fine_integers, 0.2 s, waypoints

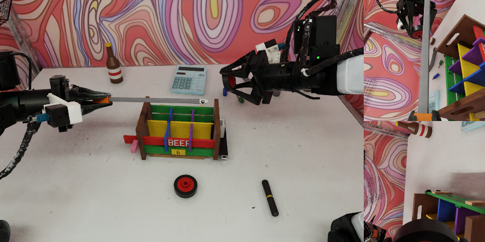R 349 -136 184, 49 79 -37, 4 -45 -89, 54. L 261 134 202, 30 -94 -14, -42 0 -91, 14. Camera -127 -34 495, 74 2 -68, 0 -100 -3
34924,-13590,18419,-19702,2777,-5427,5353,26128,13384,20161,8285,-21734,20097,1381

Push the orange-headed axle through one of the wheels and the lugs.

31111,-13405,22190,-18004,903,-6127,1315,26122,13382,20160,8258,-21721,20094,0
